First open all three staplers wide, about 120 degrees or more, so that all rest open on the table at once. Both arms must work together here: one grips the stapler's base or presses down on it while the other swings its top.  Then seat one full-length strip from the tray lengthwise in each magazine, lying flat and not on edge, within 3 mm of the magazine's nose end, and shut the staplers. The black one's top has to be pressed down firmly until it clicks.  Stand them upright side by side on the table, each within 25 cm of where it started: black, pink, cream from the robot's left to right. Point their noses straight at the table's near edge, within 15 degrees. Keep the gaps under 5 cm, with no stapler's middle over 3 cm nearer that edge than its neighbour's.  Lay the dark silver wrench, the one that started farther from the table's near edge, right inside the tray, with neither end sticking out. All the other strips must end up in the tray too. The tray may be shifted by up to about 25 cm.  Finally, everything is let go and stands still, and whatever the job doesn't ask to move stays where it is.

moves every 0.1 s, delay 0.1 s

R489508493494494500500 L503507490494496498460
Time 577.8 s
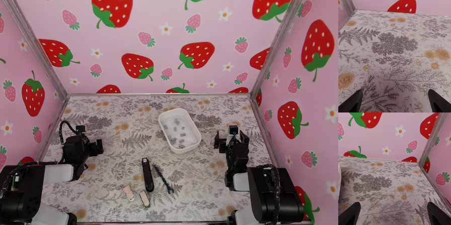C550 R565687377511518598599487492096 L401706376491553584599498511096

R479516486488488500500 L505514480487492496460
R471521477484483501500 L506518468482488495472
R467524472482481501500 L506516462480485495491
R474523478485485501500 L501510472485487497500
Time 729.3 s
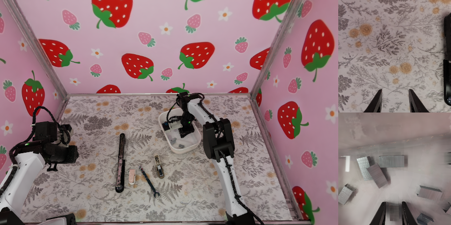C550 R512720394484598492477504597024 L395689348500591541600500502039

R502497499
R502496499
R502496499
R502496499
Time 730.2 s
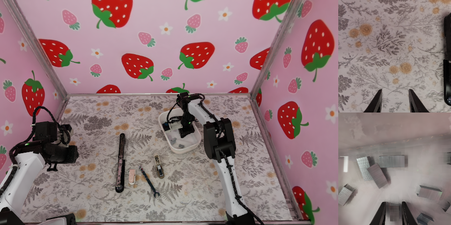C550 R512720394483598494477502597024 L395689348500591541600500502039

R501496500
R501496500
R501497500
R501497500
R501497500
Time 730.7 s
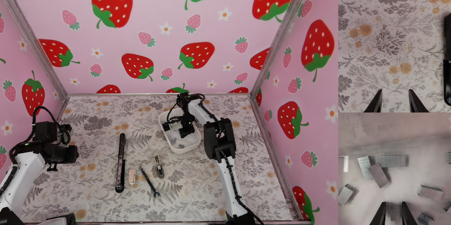C550 R512720393484598494477503597024 L395689348500591541600500502039

R500497501
R500498501
hold
hold
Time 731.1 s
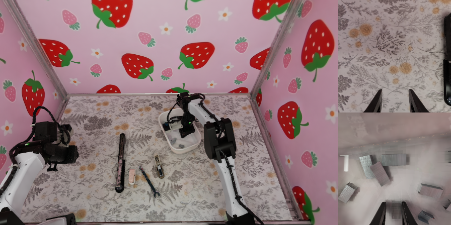C550 R513720393484599494477503597024 L395689348500591541600500502039

hold
R499499501500500500485
R499499501500500500485
R499499502500500500492
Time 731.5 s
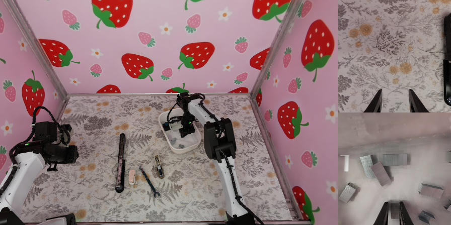C550 R513720393484599493477503597014 L395689348500591541600500502039

R499499502
R499500502
R500503500
R503481492495502499500
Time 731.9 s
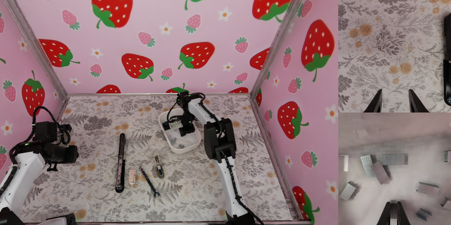C550 R512719394484599494477502597011 L395689348500591541600500502039

R506458484491504497500
R497445494497510499500
R488448501502515500500
R481472491500521499500
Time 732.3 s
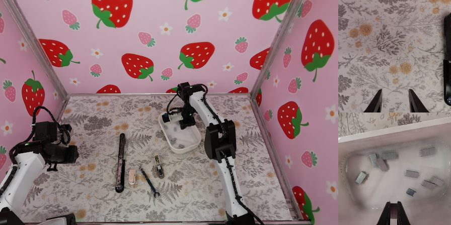C550 R512703396483599498482499598011 L395689348500591541600500502039

R475486483498525498500
R469498471496528498500
R466498470498529498500
R476496482501524499500
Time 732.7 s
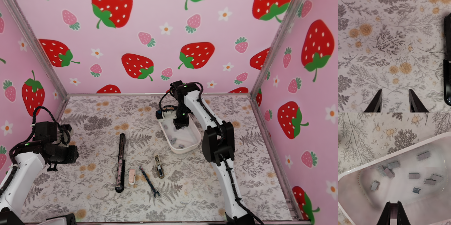C550 R505698389486599498503502600011 L395689348500591541600500502039

R476496486503524500500
R475499483502526499500
R481502485501522499500
R475500482502523499500
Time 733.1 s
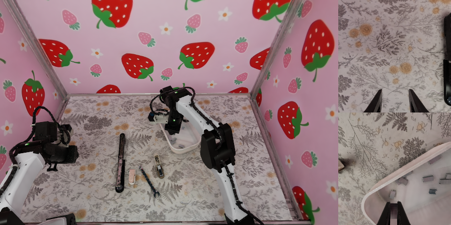C550 R498697381489599500524503597011 L395689348500591541600500502039

R471500479502524499500
R478500483502521499500
R475499481502522499500
R475500479502525499500
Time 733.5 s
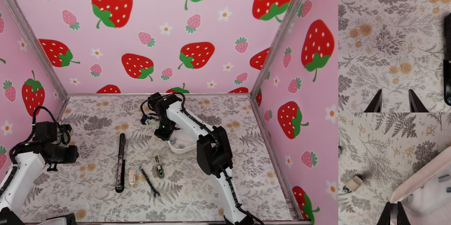C550 R489697373492600501541502591011 L395689348500591541600500502039

R481500484502521499500
R476500483502522501500
R470499484503523502500
R473499487504520502500
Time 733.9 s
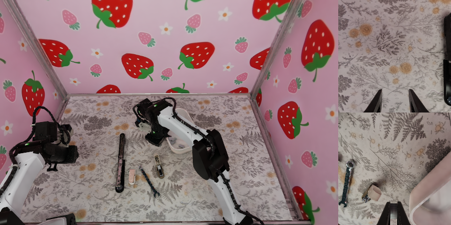C550 R482697367495600503558501581011 L395689348500591541600500502039

R469499484504522504500
R466498483505525506500
R474499490505521506500
R473499486504522506500
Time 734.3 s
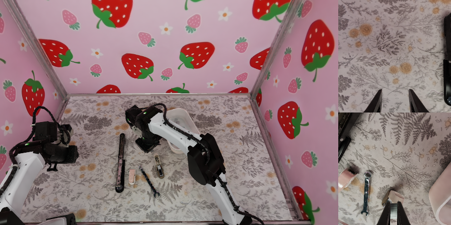C550 R474697360494600505572500569011 L395689348500591541600500502039

R473499482504525506500
R469498478505529507500
R465499474505530507500
R464498472505531508500
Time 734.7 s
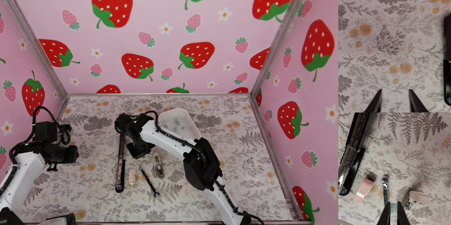C550 R465698352493599509585501552011 L395689348500591541600500502039

R465498475505532508500
R465499478506532508500
R463499481507532509500
R459503483506528509500
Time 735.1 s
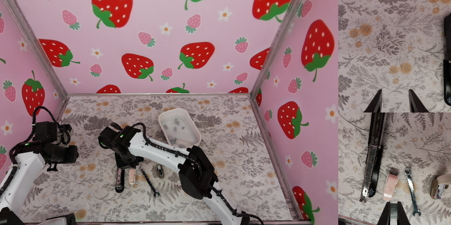C550 R455695341490598515596505528011 L395689348500591541600500502039

R461511486505523508500
R467515491504518506500
R478522495503514503500
R485524499503510502500
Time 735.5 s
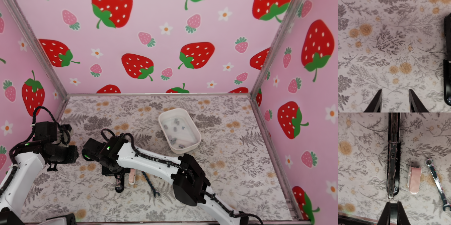C550 R444695334486597520599512510011 L395689348500591541600500502039

R489525500503507501500
R490526501503505500500
R492528499502503499500
R492529499502503498500
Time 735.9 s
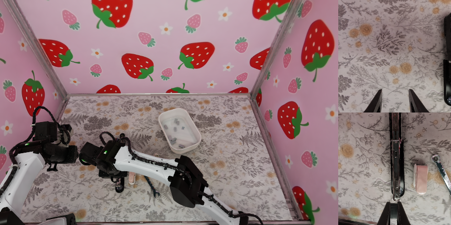C550 R442697333485597522599514504011 L395689348500591541600500502039

R493529499502502498500
R494528499502502498500
R495527499502502498500
R496526500502502498500
